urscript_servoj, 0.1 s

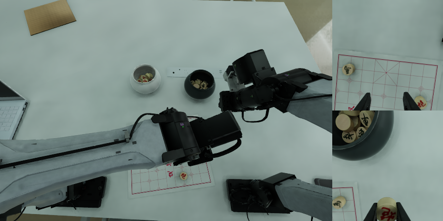R joints 20 82 54 -44 1 15, 286 -209 96, 30 9 -95, 9 -99 -7, 25. L joints -72 106 83 -44 0 3, 135 -104 112, 12 -36 -93, -96 -26 -2, 43. Camera 58 -3 561, 40 1 -92, 2 -100 -1
servoj([0.3522, 1.4292, 0.9413, -0.7673, 0.0208, 0.2627]) # right
rq_move(188) # right
servoj([-1.2513, 1.8550, 1.4434, -0.7730, -0.0047, 0.0487]) # left
rq_move(139) # left

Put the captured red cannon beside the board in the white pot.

servoj([0.4651, 1.5039, 1.0299, -0.7552, 0.0554, 0.2987]) # right
rq_move(217) # right
servoj([-1.3450, 1.7694, 1.3274, -0.7635, 0.0054, 0.0398]) # left
rq_move(132) # left
